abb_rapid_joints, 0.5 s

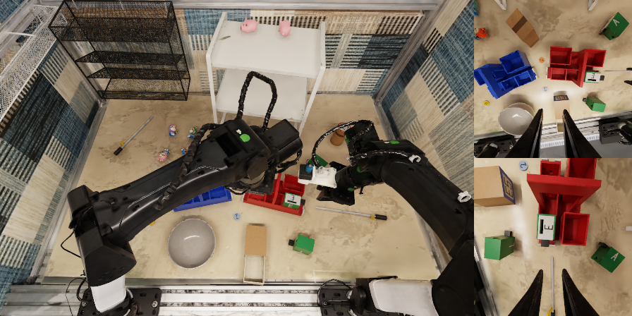R joints 5 84 60 -59 -20 -74, 264 -227 114, 7 34 -94, 98 -18 1, 29. L joints -58 113 114 -78 -11 -45, 256 -30 198, 25 -7 -96, -20 -98 2, 26. Camera -2 0 744, 52 1 -86, 0 -100 -1
T_ROB_R: MoveAbsJ [4.8,84.3,60.1,-59.2,-19.7,-74.0], vmax, fine, tool0;
T_ROB_R: g_MoveTo 28.8;
T_ROB_L: MoveAbsJ [-57.5,113.3,113.8,-78.5,-11.2,-44.8], vmax, fine, tool0;
T_ROB_L: g_MoveTo 26.1;

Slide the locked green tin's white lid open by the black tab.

T_ROB_R: MoveAbsJ [9.4,80.7,57.0,-57.3,-18.2,-64.8], vmax, fine, tool0;
T_ROB_R: g_MoveTo 29.2;
T_ROB_L: g_MoveTo 25.9;
